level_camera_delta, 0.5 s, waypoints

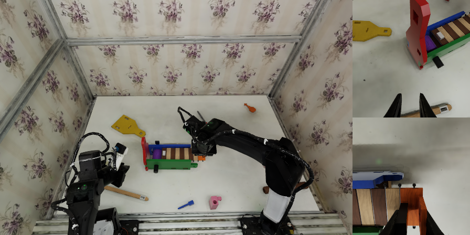R 118 777 443, 2 97 24, 100 -2 -1, 33. L -209 722 345, 33 69 65, 89 0 -45, 25. Camera 875, 0 77 64, 100 0 0

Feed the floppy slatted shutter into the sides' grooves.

R483500501501501501487 L500500500500500500501
